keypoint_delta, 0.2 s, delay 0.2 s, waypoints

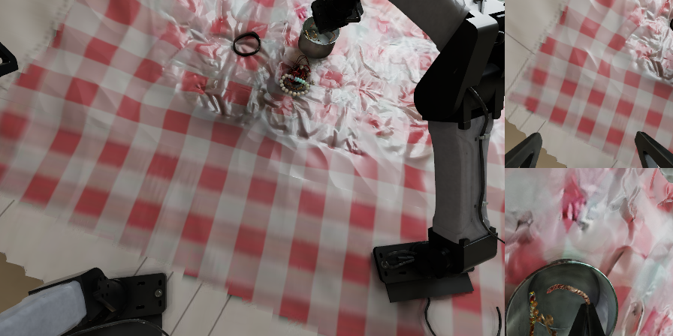R 221 484 563, 7 88 46, 92 -24 31, 2. L -302 237 197, -6 88 48, 99 1 11, 92. Camera 547, 6 94 33, 100 -6 0

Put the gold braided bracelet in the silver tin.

R500530503504499503496501501 L500500500
